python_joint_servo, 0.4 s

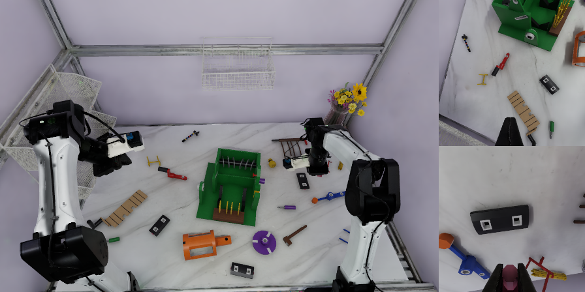R joints 2 118 94 -60 10 -84, 420 -316 71, 10 -17 -98, 99 -6 11, 13. L joints 17 93 109 -92 30 90, 317 311 294, 33 -43 -84, -94 -27 -23, 0. Camera -116 60 878, 64 -2 -77, -2 -100 0
right.servo_j([0.038, 2.060, 1.648, -1.048, 0.169, -1.474])
right.gripper.move(0.013)
left.servo_j([0.289, 1.621, 1.896, -1.605, 0.518, 1.578])
left.gripper.move(0.000)

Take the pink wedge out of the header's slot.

right.servo_j([0.020, 2.144, 1.630, -1.043, 0.258, -1.557])
right.gripper.move(0.000)
